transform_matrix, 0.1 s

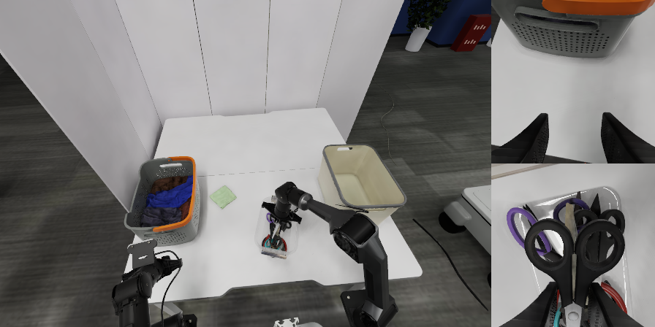R 356 -81 93, 3 3 -100, -53 -85 -4, 23. L 173 346 216, 56 11 -82, 18 -98 0, 41. Camera -94 70 936, 69 -3 -73, -7 -100 -3
right matrix: 0.848 -0.529 0.031 0.356 -0.529 -0.848 0.030 -0.081 0.011 -0.042 -0.999 0.093; gripper: 0.023
left matrix: 0.807 0.182 0.562 0.173 0.148 -0.983 0.107 0.346 0.572 -0.003 -0.821 0.216; gripper: 0.041

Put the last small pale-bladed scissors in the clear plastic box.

right matrix: 0.852 -0.522 0.026 0.357 -0.523 -0.852 0.032 -0.077 0.005 -0.041 -0.999 0.087; gripper: 0.000
left matrix: 0.807 0.182 0.562 0.172 0.147 -0.983 0.107 0.347 0.572 -0.004 -0.820 0.216
